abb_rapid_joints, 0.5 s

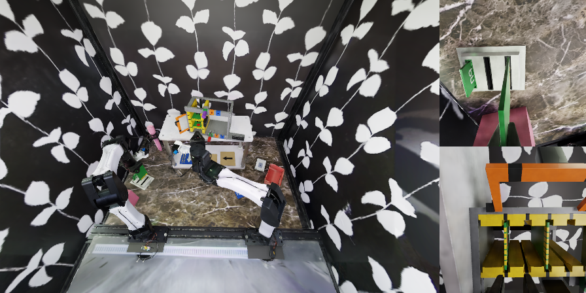R joints 59 99 88 13 50 -91, 369 52 395, 99 15 1, -1 -1 100, 19. L joints 20 101 90 -79 -1 46, 300 423 148, 0 0 -100, -42 -91 0, 3. Camera -125 -57 908, 64 0 -77, 2 -100 2
T_ROB_R: MoveAbsJ [59.0,98.8,87.8,13.0,49.5,-91.3], vmax, fine, tool0;
T_ROB_R: g_MoveTo 18.7;
T_ROB_L: MoveAbsJ [20.4,101.1,90.2,-78.8,-0.8,46.0], vmax, fine, tool0;
T_ROB_L: g_MoveTo 2.6;

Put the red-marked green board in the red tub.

T_ROB_R: MoveAbsJ [57.9,100.8,89.4,12.4,48.3,-90.9], vmax, fine, tool0;
T_ROB_R: g_MoveTo 19.0;
T_ROB_L: MoveAbsJ [20.4,101.1,90.1,-79.0,-0.8,46.0], vmax, fine, tool0;
T_ROB_L: g_MoveTo 0.0;
